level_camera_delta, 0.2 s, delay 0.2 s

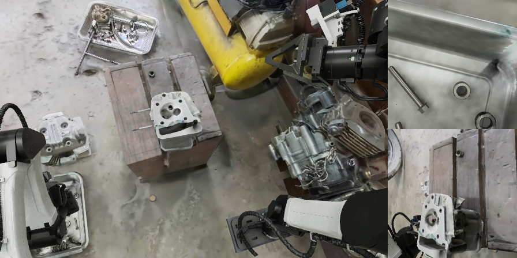R 234 436 306, -70 64 33, 71 67 22, 93. L -301 948 93, -22 88 42, 90 1 44, 32. Camera 1022, 13 93 35, 99 -13 0

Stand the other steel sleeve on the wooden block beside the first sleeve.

R500500500500500500501 L497538514497502500501
